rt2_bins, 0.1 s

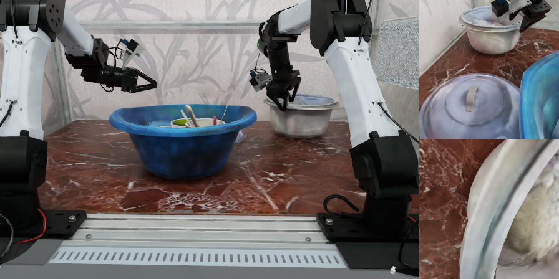R 499 -247 124, 34 -29 -90, 69 -57 44, 52. L 473 167 186, 25 -94 -22, -97 -26 2, 46. Camera -438 -30 303, 95 3 -31, 3 -100 0

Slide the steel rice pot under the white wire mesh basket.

0 130 126 123 128 128 128 110 126 129 128 127 129 128 127
